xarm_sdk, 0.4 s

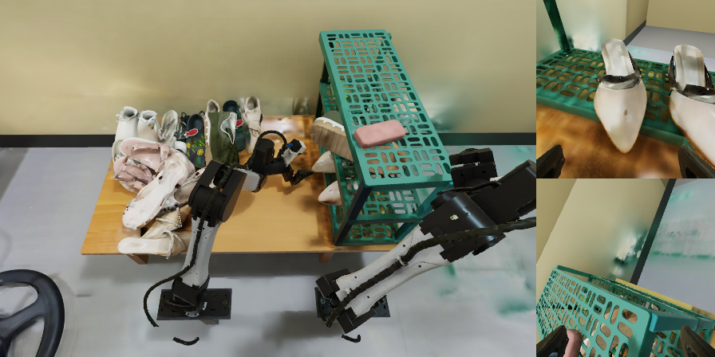R 162 -391 461, 74 -50 -45, -65 -36 -67, 93. L 449 -119 93, 30 -92 -26, -95 -32 2, 92. Camera -149 26 953, 53 -1 -85, -1 -100 1
right.set_servo_cartesian([162.4, -390.7, 460.9, -123.7, -36.3, -102.3])
right.set_gripper_position(850)
left.set_servo_cartesian([448.8, -118.8, 93.0, 175.2, -75.1, -66.8])
left.set_gripper_position(838)

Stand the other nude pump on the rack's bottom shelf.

right.set_servo_cartesian([162.4, -390.7, 460.6, -123.8, -36.3, -102.2])
left.set_servo_cartesian([448.8, -119.0, 89.7, 174.9, -74.8, -66.5])
left.set_gripper_position(850)
